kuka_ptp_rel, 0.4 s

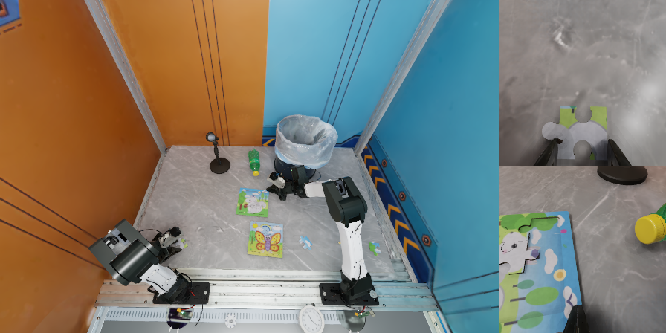R joints 17 131 75 9 -47 -38, 452 -39 17, 23 83 -50, 96 -26 1, 0. L joints 54 91 33 -48 37 115, 171 364 14, 36 -53 -77, -83 -56 0, 39. Camera -122 48 897, 64 1 -77, 1 -100 -1

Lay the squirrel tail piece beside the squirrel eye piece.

R: PTP_REL {A1 0.00, A2 -0.09, A3 -0.19, A4 0.09, A5 0.00, A6 0.00}
L: PTP_REL {A1 -0.55, A2 -12.59, A3 0.14, A4 -6.30, A5 0.13, A6 -0.35}
L: GRIP(36.1)
